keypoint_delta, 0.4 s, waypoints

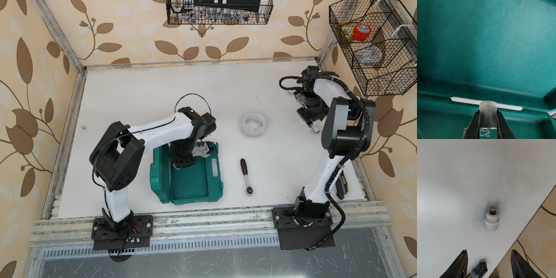R 419 840 547, 38 92 -3, 85 -34 40, 46. L -105 846 369, -27 96 -10, 35 0 -94, 19. Camera 917, 0 87 49, 100 0 0

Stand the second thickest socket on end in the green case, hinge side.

R500500500496502498504499502 L501519501499500505502500497
